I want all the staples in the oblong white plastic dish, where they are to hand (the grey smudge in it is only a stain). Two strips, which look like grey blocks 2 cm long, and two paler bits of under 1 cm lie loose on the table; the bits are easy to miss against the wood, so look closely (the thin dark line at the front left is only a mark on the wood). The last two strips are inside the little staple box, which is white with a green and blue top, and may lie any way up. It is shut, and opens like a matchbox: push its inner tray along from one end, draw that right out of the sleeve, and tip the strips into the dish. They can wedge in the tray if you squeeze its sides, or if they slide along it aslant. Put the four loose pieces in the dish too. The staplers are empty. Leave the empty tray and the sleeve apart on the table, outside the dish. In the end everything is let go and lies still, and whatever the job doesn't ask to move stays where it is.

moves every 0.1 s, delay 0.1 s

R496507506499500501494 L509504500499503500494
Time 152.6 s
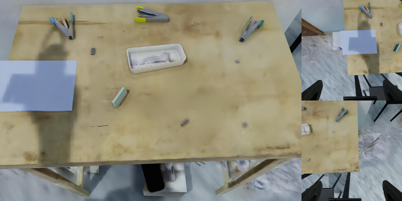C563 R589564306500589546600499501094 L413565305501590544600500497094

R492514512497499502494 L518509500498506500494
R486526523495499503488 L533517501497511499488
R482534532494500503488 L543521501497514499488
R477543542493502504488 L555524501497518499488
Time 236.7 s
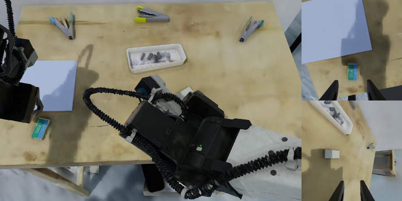C563 R523611309523553582553423535025 L437617305506596528598500481045

hold
hold
hold
hold
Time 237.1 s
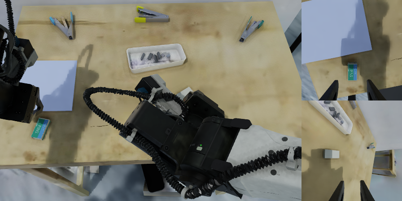C563 R524611309523553582553423535025 L437617305506596528598500481045

done
